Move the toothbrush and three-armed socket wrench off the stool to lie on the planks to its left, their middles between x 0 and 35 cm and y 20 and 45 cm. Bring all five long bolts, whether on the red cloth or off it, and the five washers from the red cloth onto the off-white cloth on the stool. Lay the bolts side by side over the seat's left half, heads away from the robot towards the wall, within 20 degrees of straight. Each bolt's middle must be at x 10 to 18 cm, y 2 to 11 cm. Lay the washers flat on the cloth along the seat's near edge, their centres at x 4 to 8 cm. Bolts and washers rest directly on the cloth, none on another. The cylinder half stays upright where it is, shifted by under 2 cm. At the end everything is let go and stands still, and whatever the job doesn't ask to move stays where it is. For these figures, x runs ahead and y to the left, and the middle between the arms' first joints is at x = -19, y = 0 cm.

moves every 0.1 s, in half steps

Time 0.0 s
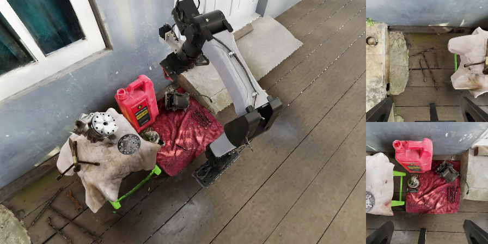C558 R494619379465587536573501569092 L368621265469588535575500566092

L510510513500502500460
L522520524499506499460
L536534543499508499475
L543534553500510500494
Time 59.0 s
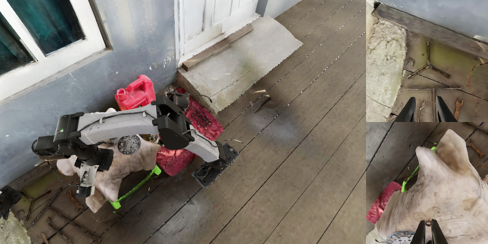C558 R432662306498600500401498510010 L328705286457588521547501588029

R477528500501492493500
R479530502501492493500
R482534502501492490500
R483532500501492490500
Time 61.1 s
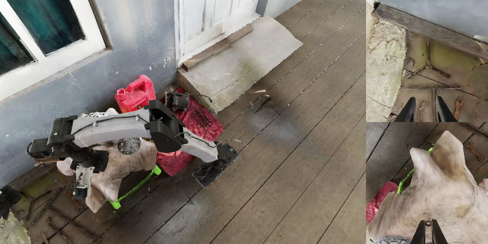C558 R428665305499600500400499507010 L328705286457588521547501588029

R497516500500496494500
R497516500500498494500
R497518500500498494500
R497518500500498494500
R497518500500498494500
R499518501500498494500
R497518503500498494500
R497514500
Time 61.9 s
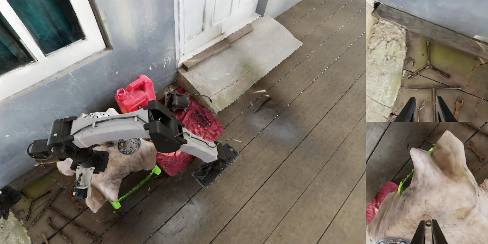C558 R428665305500600500400500506010 L328705286457588521547501588029

R497510500
R497508500
R499508501
R500510500
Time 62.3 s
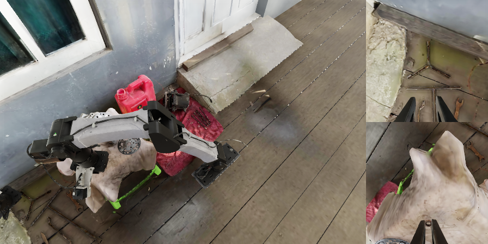C558 R428665305499600500400499506010 L328705286457588521547501588029

R500510500
R500508500
R500506500
R500506500
R497512503
R493516504
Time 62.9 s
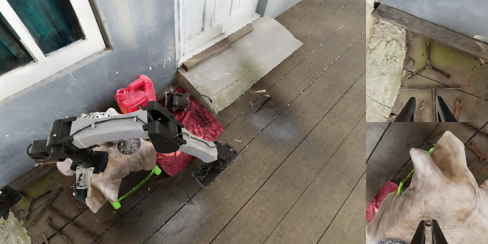C558 R428666305500600500400500506010 L328705286457588521547501588029

R489520506
R486522506
R483522509
R485516510
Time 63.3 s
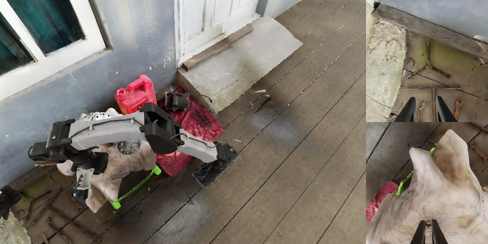C558 R427669306502600500400502505010 L328705286457588521547501588029

R483516509
R482516507
R479520507
R476524507
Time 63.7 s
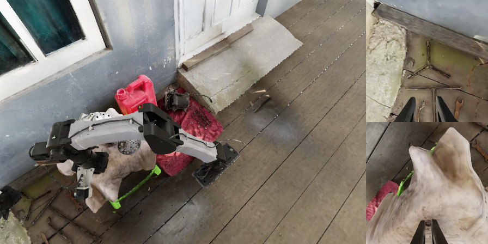C558 R427670306503600500400503505010 L328705286457588521547501588029

R473528507
R475526506
R477520506
R500500500500500500500
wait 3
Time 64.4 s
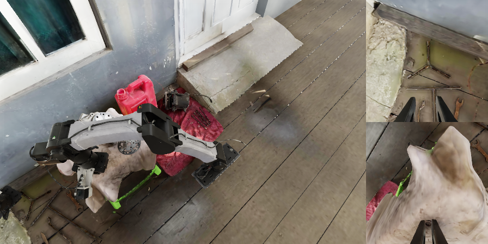C558 R427671306504600500400504505010 L328705286457588521547501588029

R499500501500500500506
R500500500500500500506
hold
hold
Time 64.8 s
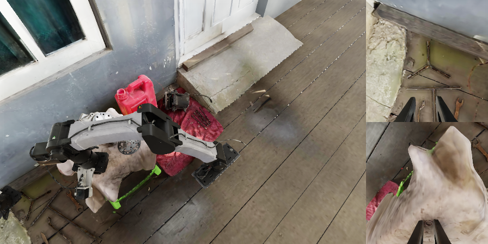C558 R427671306504600500400504505015 L328705286457588521547501588029

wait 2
R497480500499500507500
R496460501499500513500
R497438500499500518500
R499416501496500524500
R516418504499508521500
R535432507499514516500
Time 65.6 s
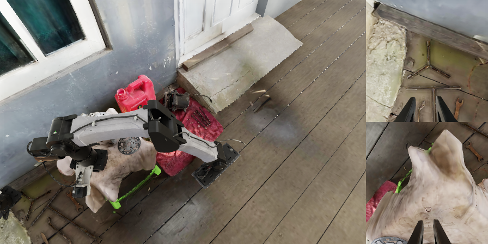C558 R428664306498600499400498506015 L328705286457588521547501588029

R564458512500524506500
R577476516500532500500
R557480513500530503500
R551478525502532507500
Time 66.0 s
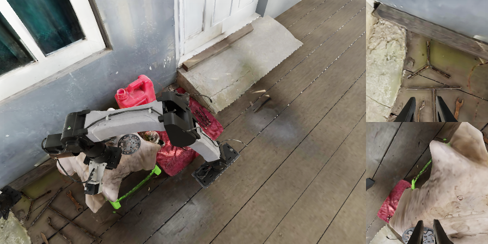C558 R441662308503600500401503516015 L328705286457588521547501588029

R553478537500532508500
R567482549502534507500
R542478538502526510500
R536482541502524510500
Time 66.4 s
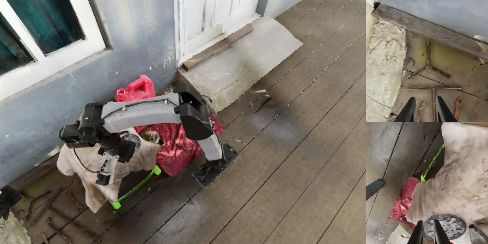C558 R450661314505600500404505527015 L328705286457588521547501588029

R537488550502522510500
R555494567502524507500
R537488550502518510500
R533486549502514513500
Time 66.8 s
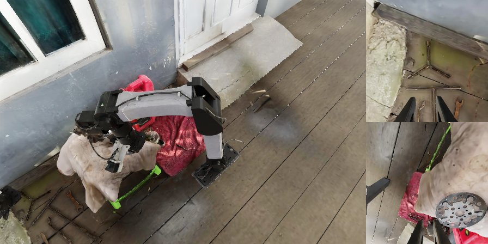C558 R459660322505600499408505538015 L328705286457588521547501588029

R535492553502510510500
R549496567502512507500
R533492552503508508500
R533496549502506510500
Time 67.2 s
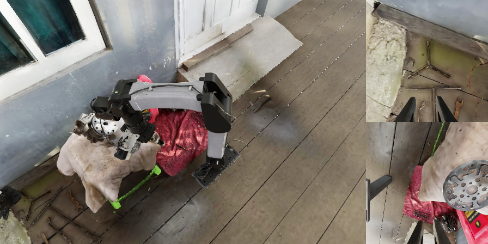C558 R465660331505600499411505546015 L328705286457588521547501588029

R539502552503506508500
R550510566503510508500
R535504550504506510500
R532508548504506510500
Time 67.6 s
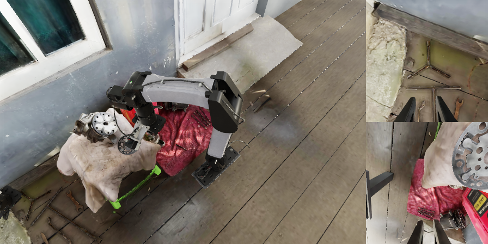C558 R473662340505600498415506552015 L328705286457588521547501588029

R533518552506508508500
R546526564504512507500
R532518550506508508500
R528520546507508510500
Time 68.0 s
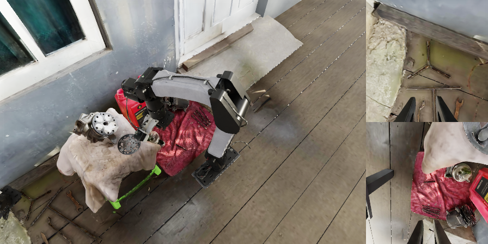C558 R480666347506600496419507559015 L328705286457588521547501588029

R529530551507510510500
R542540560509514508500
R528528549509510508500
R522530546511508508500
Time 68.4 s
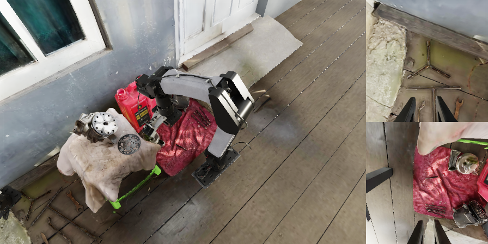C558 R486672354505600495425507565015 L328705286457588521547501588029

R523536551511510508500
R538550559511516505500
R528536549511512505500
R523542548511510505500
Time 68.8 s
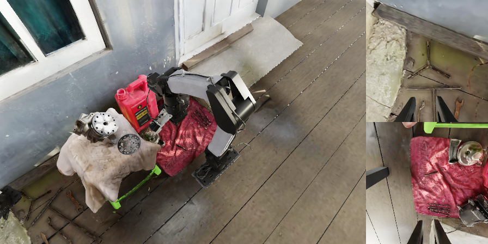C558 R492678360503600496431505572015 L328705286457588521547501588029

R525550549513512504500
R538566556510518501500
R526552545510512501500
R523556548511512500500
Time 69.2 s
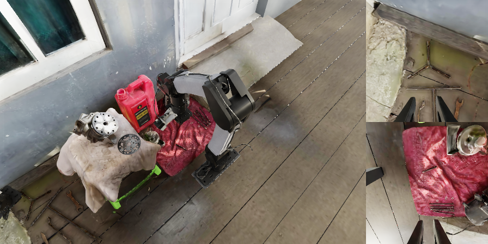C558 R496686366502600496438504578015 L328705286457588521547501588029

R526560551511514500500
R538574556510518498500
R532556545510514498500
R528554546513512498500
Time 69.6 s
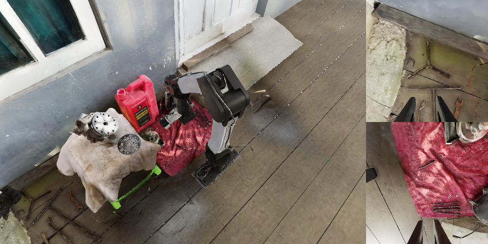C558 R501694371502600496445505584015 L328705286457588521547501588029

R529556551513514498500
R539572555508518497500
R535558542508514497500
R532556542511512497500
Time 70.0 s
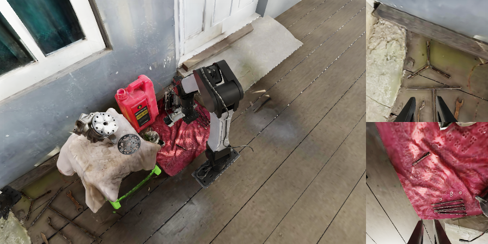C558 R506703377502600497454503589015 L328705286457588521547501588029

R533558546511514497500
R542572552510518496500
R535556539508514494500
R532554542510512496500
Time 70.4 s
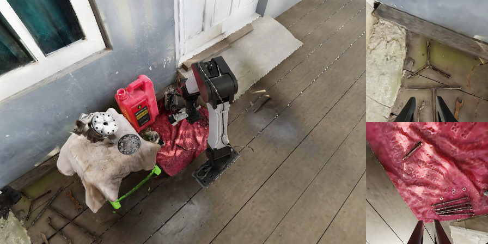C558 R510712382502600497462504592015 L328705286457588521547501588029

R532556548511514497500
R543570553510520496500
R532552548511514497500
R526548556514512497500
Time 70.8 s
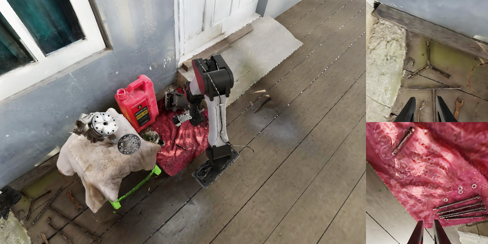C558 R515722384503600495470506595015 L328705286457588521547501588029

R525552563516512498500
R532564565513516498500
R529552551511512497500
R519544544511508500500
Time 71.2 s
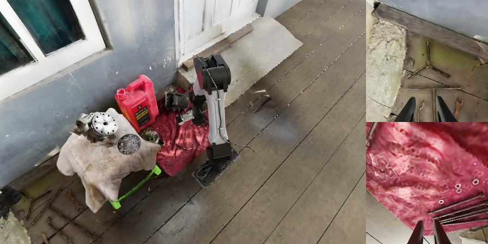C558 R519731391502600496477504597015 L328705286457588521547501588029

R512538539511504500500
R512540534510502501500
R510536527507502501500
R507530524507500501500
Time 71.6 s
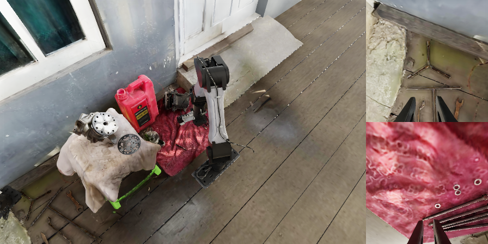C558 R520737393502600498479503598015 L328705286457588521547501588029

R505524524507500501500
R505522521506500503500
R506522520506500503500
R506522517506500503500
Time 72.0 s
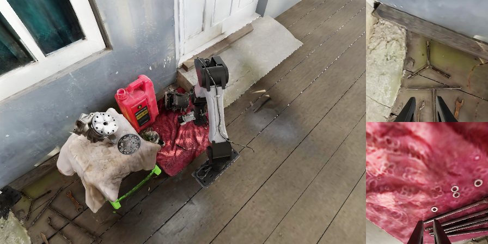C558 R521740395501600498480502598015 L328705286457588521547501588029

R504522515506500503500
R503516514
R500510514
R502506513
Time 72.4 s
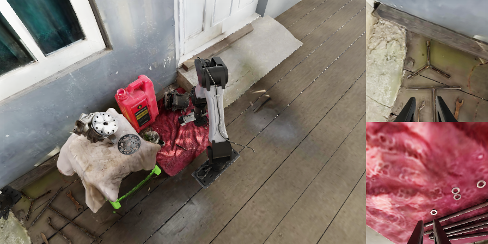C558 R521742395501600499480502598015 L328705286457588521547501588029

R500506511
R502506510
R502506510
R502506510
R502506510
R502506510
R502506507
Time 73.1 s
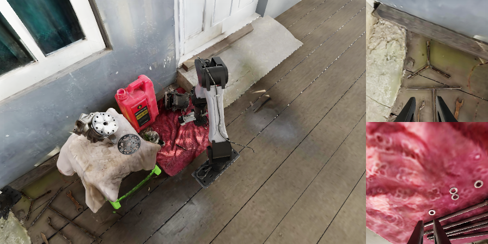C558 R521742396501600499480501598015 L328705286457588521547501588029

R502504507
R501502504
hold
hold
R500508503501500501508
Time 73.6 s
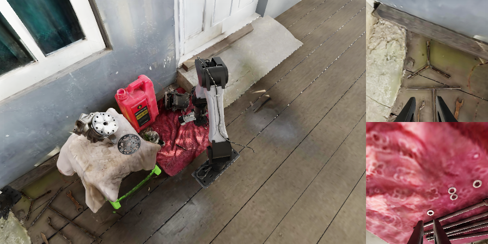C558 R521742397500600500479500598017 L328705286457588521547501588029

R501514504500500500508
R501518504
R501514504
R501512504
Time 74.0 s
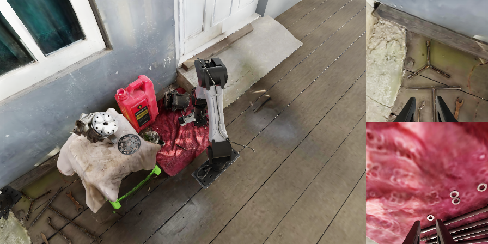C558 R521745397500600499479501598022 L328705286457588521547501588029

R500512506
R501510504
R501506504
hold
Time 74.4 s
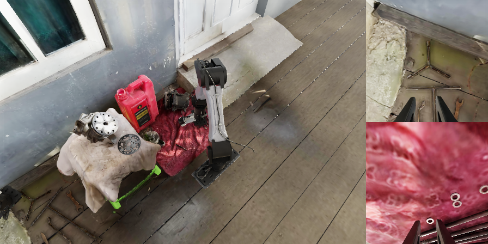C558 R522746397500600500479500598022 L328705286457588521547501588029

hold
hold
R500502503
R501504501
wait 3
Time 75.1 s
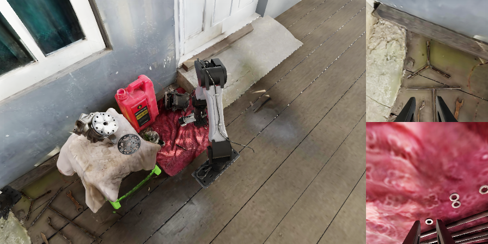C558 R522746397500600500479500598022 L328705286457588521547501588029

hold
R500506500
R500512500
R500514500
R500508500
hold
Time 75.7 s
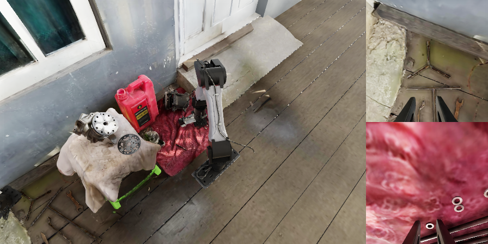C558 R522748397500600500479500598022 L328705286457588521547501588029

hold
hold
R499502501501500501485
R499498501501500501485
R499498499500500500493
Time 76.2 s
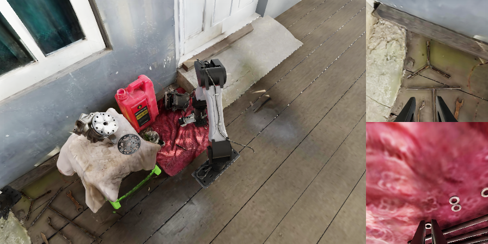C558 R522748398500600501479499598010 L328705286457588521547501588029

R500498497
R501498496
R501498496
R500498497
R500502497
R499506496
R500508497
R500500500
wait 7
R501488493
R503478483496500499500
R503456483
R503436483
R501418484496494499500
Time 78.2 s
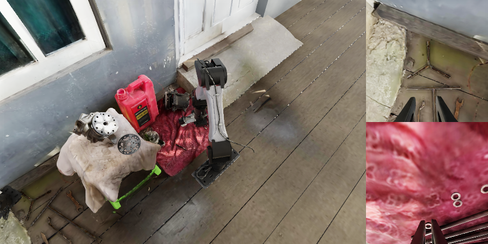C558 R522745397500600501479499598010 L328705286457588521547501588029

R498412487497488500500
R495400479496478499500
R494388466493470499500
R482372452493462499500
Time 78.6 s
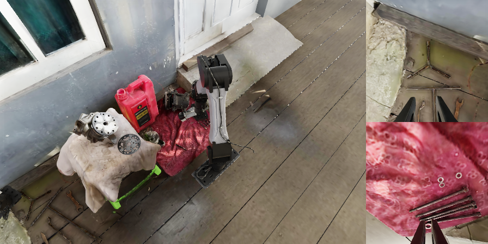C558 R521731399499600504471496595010 L328705286457588521547501588029

R471362441493458499500
R455368417491456497500
R446378400487458496500
R445390385483462495500
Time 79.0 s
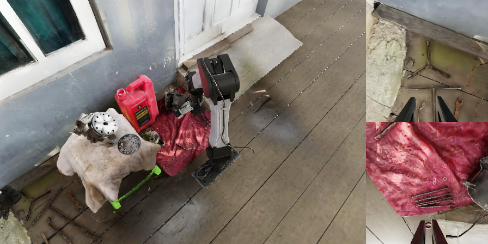C558 R513710394498600507451492587010 L328705286457588521547501588029

R447396382483466495500
R452396380484468493500
R454396380484470493500
R456396382486472492500
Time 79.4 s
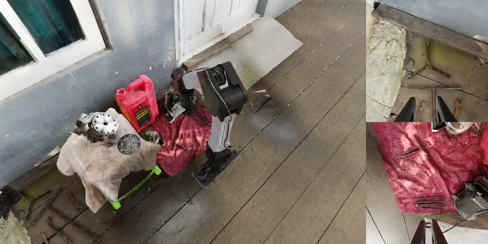C558 R501695381497600505434495575010 L328705286457588521547501588029

R457394389486474492500
R455388397490476493500
R453388399493478493500
R455394392493478493500
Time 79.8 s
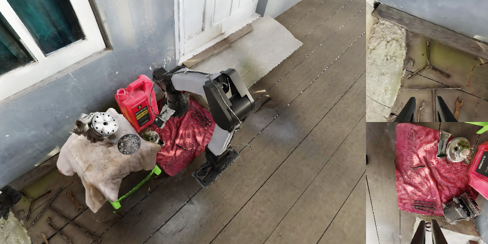C558 R489679368497600503420496560010 L328705286457588521547501588029

R457400389491480492500
R469416397493484490500
R477428406494488492500
R483438414494490492500
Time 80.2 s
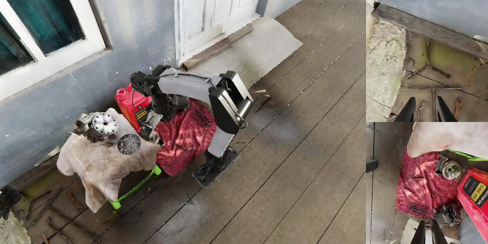C558 R480669356498600501413498548010 L328705286457588521547501588029

R499454438496498493500
R493458441497498494500
R488464432497496494500
R472460420497490494500
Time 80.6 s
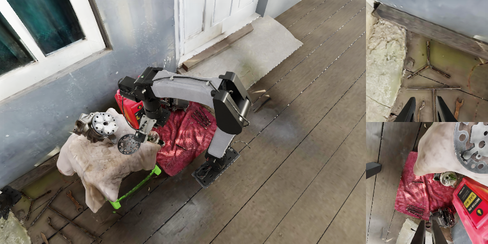C558 R473663346498600501409497540010 L328705286457588521547501588029

R485472441498494493500
R488482444497498492500
R486486437497496492500
R472482423498492493500
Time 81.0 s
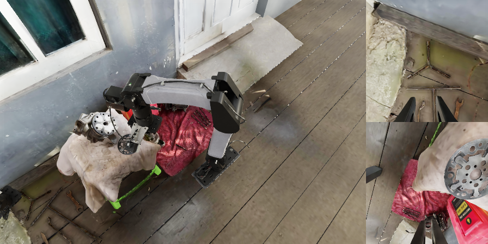C558 R467661337498600500406498533010 L328705286457588521547501588029

R484484439500496494500
R485488444500498494500
R482488441500496494500
R469488428500492494500
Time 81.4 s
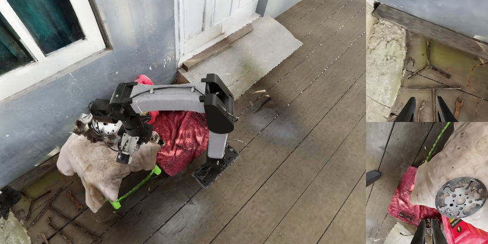C558 R460660327498600500404498526010 L328705286457588521547501588029

R482490444500496494500
R482492449500498494500
R477490447501496493500
R462490435501490496500
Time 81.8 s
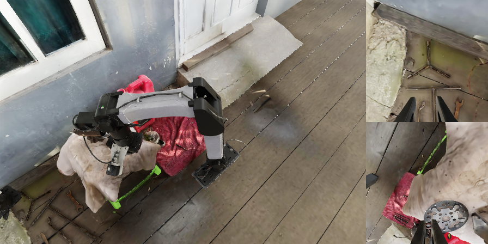C558 R454660320499600500402499521010 L328705286457588521547501588029

R478494448503494494500
R477498461504494493500
R466498467504492493500
R447502463506488494500
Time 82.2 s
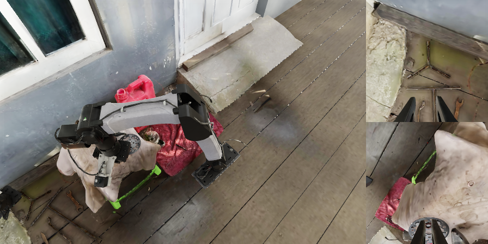C558 R443661312498600500401498514010 L328705286457588521547501588029

R449516467504488493500
R462522479504488493500
R472520492503490494500
R479514493503490494500
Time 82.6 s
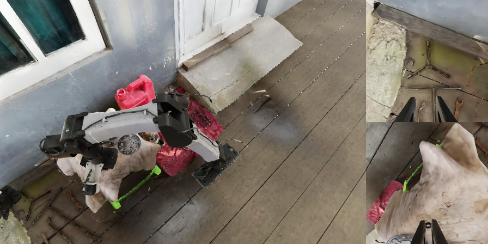C558 R434666308499600500400499509010 L328705286457588521547501588029

R482508493501492496500
R494502494501494496500
R501504499501496493500
R504506501501496493500
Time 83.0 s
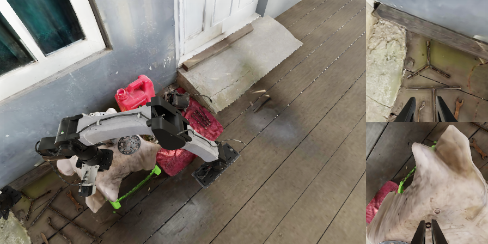C558 R430668308499600500400499507010 L328705286457588521547501588029

R503508503501496496500
R507510501501498493500
R503508503
R499512504
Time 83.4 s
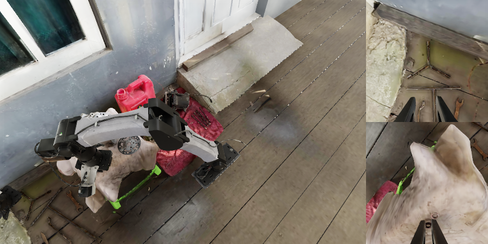C558 R429670308500600500400500506010 L328705286457588521547501588029

R499510504
R501502504
R503498503
hold
R504500501
R504500501
R504500501
R504500501
R504500501
R504500501
R504500501
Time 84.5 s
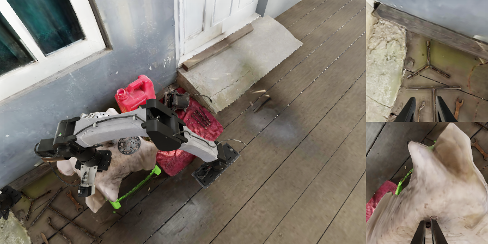C558 R428671308500600500400500506010 L328705286457588521547501588029

R504498501
R507498501
R507500501
R509500503
R509500503
R509500503
R510500501
R508500500
R508500500
R508500500
R510500501
R508500500
R508500500
R508500500
R508500500
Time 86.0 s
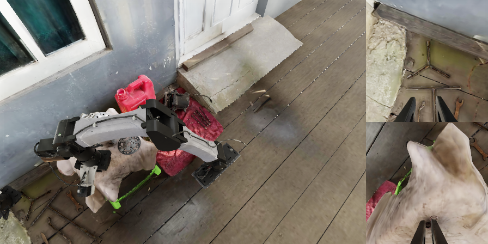C558 R428671308500600500400500506010 L328705286457588521547501588029

R508500500500500497506
R508500500500500497506
R507500501501500499505
R506500500
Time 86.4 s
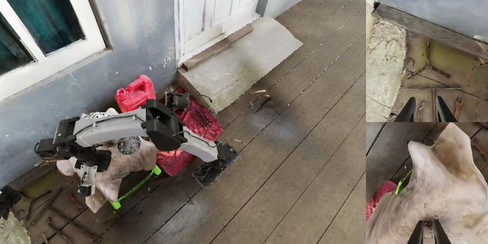C558 R428671308501600500400501506015 L328705286457588521547501588029

R506500500
R506500500
R506480500500500506500
R506460500499500510500
R507438501499500516500
R507416501497500523500
R523418503499506518500
R540432502499512513500
